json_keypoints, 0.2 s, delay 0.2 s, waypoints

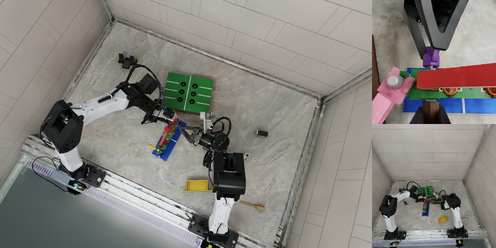R 332 -26 85, 8 100 -3, -37 6 93, 31. L 339 48 88, -5 -70 -71, -100 7 0, 15. Camera 128 -128 1012, 24 10 -97, 40 -92 0
{"right": {"points": [322.6, -145.5, 88.6, 341.7, -27.4, 61.3, 322.8, -24.5, 108.8]}, "left": {"points": [344.4, 132.7, 173.5, 321.2, 49.7, 88.3, 356.2, 47.2, 88.4]}}

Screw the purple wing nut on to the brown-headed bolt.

{"right": {"points": [323.5, -145.1, 89.4, 332.1, -25.8, 76.0, 334.3, -25.4, 95.9]}, "left": {"points": [344.1, 131.2, 175.3, 328.2, 47.7, 90.0, 348.2, 46.3, 90.0]}}
